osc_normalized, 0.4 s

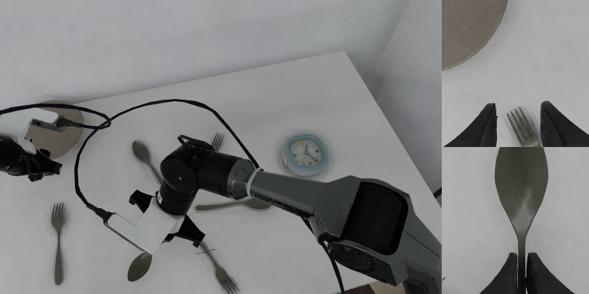R 262 97 83, -10 34 -94, 70 69 17, 5. L 438 292 130, 28 -16 -95, -49 -87 0, 27. Camera 13 44 770, 51 -13 -85, -25 -97 0

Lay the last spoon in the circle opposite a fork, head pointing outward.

[-0.053, 0.099, -0.215, 0.031, -0.014, 0.105, 1.00, 0.002, 0.002, 0.001, 0.000, 0.000, 0.000, 0.38]
